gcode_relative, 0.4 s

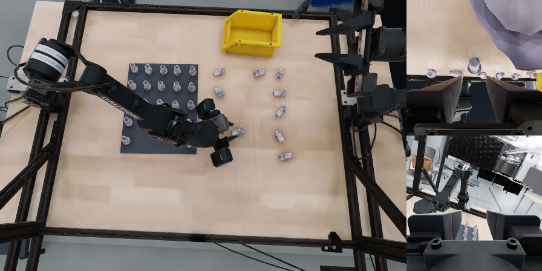R 6 -213 358, 2 100 -8, 94 1 35, 35. L -69 -84 38, 27 -78 -56, 94 33 0, 34. Camera -296 -3 768, 28 0 -96, 4 -100 1

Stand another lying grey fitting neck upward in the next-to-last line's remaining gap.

T1 G91 G1 X0.0 Y0.0 Z0.0 A0.0 B0.0 C0.0 S35.2
T2 G91 G1 X0.1 Y-3.0 Z-20.0 A0.0 B0.0 C0.0 S31.9
